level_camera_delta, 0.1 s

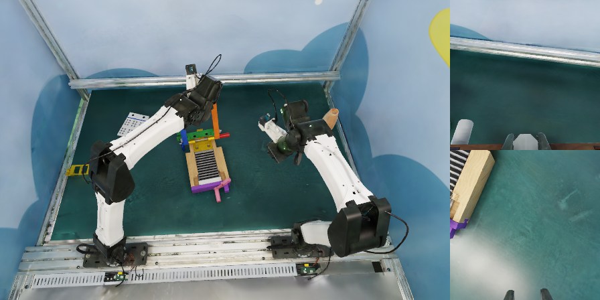R 161 757 475, -26 91 33, 80 0 61, 18. L -106 676 652, -20 50 84, 97 1 23, 16. Camera 946, 0 84 54, 100 0 0

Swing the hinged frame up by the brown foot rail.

R500500500500500500499 L503500515501502498497
